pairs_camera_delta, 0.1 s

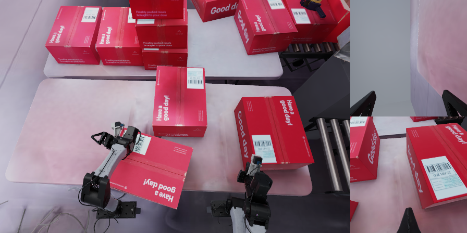R 337 223 959, 15 -51 85, 98 17 -6, 0. L -396 121 1074, -94 -17 29, 20 41 89, 94. Camera 1248, 1 -42 -91

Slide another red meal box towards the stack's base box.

R: position x=+0 y=+0 z=+0 | L: position x=+31 y=+14 z=+13 rotation rx=-4.9 ry=+5.6 rz=+1.7 grip=+1
